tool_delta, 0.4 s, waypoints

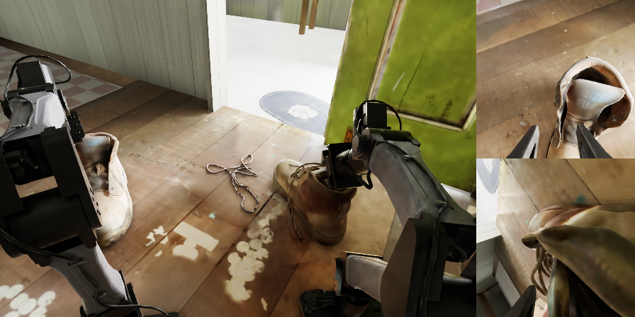R 226 462 550, -16 75 64, 12 66 -75, 41. L -435 389 586, -40 70 59, 84 3 54, 40. Camera 639, 0 61 79, 100 0 0

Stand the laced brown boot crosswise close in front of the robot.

R499501509501500501501 L485499491500493502501
